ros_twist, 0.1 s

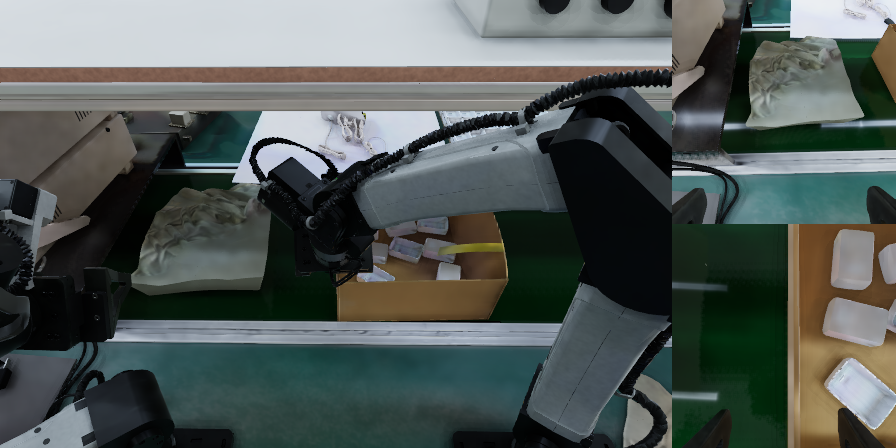R 272 15 82, 54 2 -84, 5 -100 2, 65. L 106 284 225, 84 -2 -55, -2 -100 0, 94. Camera -158 1 559, 73 2 -68, 1 -100 -1

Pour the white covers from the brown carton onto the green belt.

right_twist: {linear: {x: -0.002, y: 0.002, z: 0.005}, angular: {x: 0.00, y: 0.00, z: 0.00}}
right_gripper: {position: 0.065}
left_twist: {linear: {x: 0.000, y: 0.000, z: 0.000}, angular: {x: 0.00, y: 0.00, z: 0.00}}
left_gripper: {position: 0.094}
